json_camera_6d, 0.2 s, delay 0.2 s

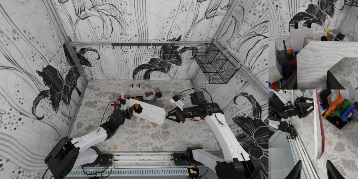R 214 158 694, -81 26 52, 47 -23 85, 47. L -32 122 820, 46 -49 74, 89 23 -40, 46. Camera 895, -1 -64 -77
{"right": {"position": [0.214, 0.158, 0.694], "rotation": [-0.339, -0.939, -0.061, 0.474, -0.226, 0.851], "gripper": 0.047}, "left": {"position": [-0.032, 0.122, 0.820], "rotation": [-0.031, -0.841, -0.540, 0.887, 0.225, -0.403], "gripper": 0.046}}

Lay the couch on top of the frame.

{"right": {"position": [0.214, 0.159, 0.694], "rotation": [-0.339, -0.939, -0.059, 0.474, -0.224, 0.852], "gripper": 0.047}, "left": {"position": [-0.031, 0.116, 0.813], "rotation": [-0.044, -0.833, -0.551, 0.881, 0.228, -0.414], "gripper": 0.001}}
